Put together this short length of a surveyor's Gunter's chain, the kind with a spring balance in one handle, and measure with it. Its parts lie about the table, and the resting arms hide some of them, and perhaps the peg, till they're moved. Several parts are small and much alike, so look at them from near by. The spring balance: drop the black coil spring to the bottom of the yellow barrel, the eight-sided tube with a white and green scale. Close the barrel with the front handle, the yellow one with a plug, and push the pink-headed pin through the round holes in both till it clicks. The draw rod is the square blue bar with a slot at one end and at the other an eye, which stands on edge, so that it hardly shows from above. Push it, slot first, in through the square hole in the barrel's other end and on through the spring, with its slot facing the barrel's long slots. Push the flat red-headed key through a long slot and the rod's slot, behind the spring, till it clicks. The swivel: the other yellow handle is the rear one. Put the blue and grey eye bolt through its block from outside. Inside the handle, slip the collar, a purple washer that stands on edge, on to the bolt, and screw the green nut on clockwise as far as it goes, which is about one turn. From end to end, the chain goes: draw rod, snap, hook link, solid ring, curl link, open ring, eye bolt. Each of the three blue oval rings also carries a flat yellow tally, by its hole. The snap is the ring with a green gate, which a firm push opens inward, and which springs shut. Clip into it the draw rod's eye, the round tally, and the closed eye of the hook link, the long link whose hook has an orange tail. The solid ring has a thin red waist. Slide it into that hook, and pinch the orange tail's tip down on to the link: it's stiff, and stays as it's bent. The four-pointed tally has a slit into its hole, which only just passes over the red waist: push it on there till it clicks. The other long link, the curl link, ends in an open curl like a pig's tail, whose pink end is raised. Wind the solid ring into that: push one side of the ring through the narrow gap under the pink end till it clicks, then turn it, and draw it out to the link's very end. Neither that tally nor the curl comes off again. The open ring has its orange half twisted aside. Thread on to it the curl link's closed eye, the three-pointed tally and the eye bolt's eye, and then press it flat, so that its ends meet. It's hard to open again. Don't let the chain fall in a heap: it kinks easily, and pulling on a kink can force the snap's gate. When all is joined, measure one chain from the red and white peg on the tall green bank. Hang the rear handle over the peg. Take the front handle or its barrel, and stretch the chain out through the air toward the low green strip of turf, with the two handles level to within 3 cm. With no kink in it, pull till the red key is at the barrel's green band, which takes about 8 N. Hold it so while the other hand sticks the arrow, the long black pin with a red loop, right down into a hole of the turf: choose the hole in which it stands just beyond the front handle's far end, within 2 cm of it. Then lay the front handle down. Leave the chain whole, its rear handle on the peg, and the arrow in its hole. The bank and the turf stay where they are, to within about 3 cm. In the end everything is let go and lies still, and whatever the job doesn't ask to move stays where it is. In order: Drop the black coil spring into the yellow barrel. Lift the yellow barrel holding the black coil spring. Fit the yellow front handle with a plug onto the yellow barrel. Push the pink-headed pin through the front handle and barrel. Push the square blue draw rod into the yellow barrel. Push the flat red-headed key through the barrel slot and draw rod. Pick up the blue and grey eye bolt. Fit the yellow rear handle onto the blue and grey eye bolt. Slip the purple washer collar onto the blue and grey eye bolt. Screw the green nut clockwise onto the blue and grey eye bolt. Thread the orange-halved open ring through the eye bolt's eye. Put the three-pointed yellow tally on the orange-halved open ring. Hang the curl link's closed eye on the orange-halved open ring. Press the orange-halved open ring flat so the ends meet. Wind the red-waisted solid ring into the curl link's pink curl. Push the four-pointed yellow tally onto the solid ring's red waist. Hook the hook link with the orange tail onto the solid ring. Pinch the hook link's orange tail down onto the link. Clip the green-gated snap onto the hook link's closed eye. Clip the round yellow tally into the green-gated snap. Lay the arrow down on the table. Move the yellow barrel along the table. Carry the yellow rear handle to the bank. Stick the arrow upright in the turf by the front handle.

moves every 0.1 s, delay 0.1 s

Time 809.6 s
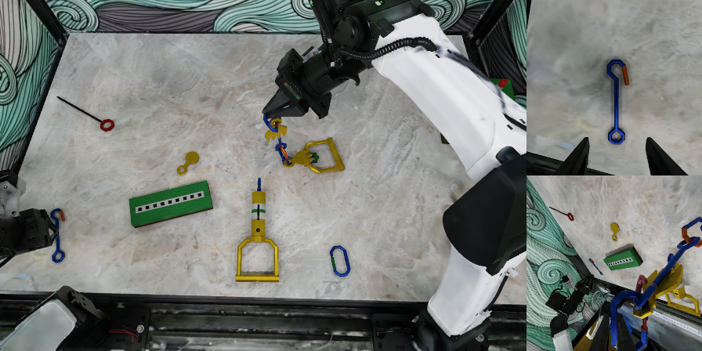C565 R500622337430571495566563460006 L389662294493597523596500528045

L501516504488500496468
L500522505485500495482
L495518507487500498500
L491511508491499502500
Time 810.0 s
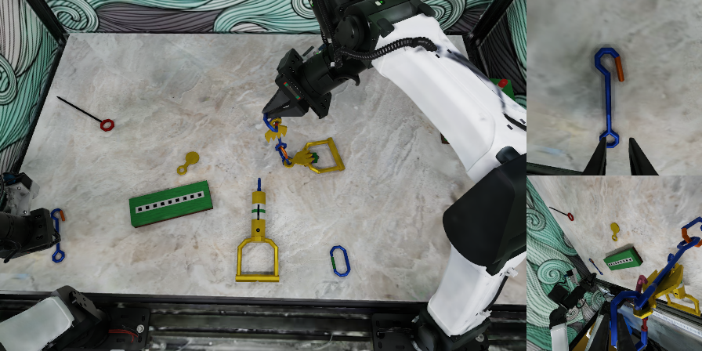C565 R500622337430571495566563460006 L391669293502600509596495528020

L489506509496499504500
L490506508498499505500
L491507506499500504500
L493508505499500504500
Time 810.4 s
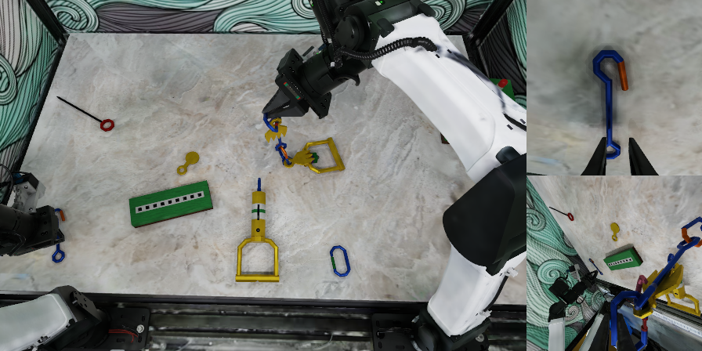C565 R500622337430571495566563460006 L390671295501600507595497530020

L495510503499501503500
L496511501498501503500
L497510501498501502500
L497507501498501502500
